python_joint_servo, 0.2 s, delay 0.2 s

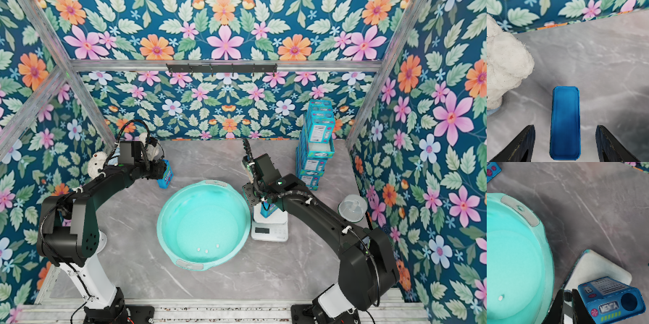R joints 32 88 71 -37 3 4, 350 -98 180, 52 26 -81, 45 -89 1, 9. L joints -1 107 73 -12 9 9, 500 266 124, 68 -17 -71, -24 -97 0, 60. Camera -112 -61 905, 63 -1 -78, -1 -100 0
right.servo_j([0.562, 1.529, 1.245, -0.647, 0.055, 0.072])
right.gripper.move(0.009)
left.servo_j([-0.023, 1.859, 1.280, -0.216, 0.152, 0.150])
left.gripper.move(0.060)

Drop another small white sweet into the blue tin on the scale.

right.servo_j([0.400, 1.436, 1.182, -0.641, 0.015, 0.018])
right.gripper.move(0.001)
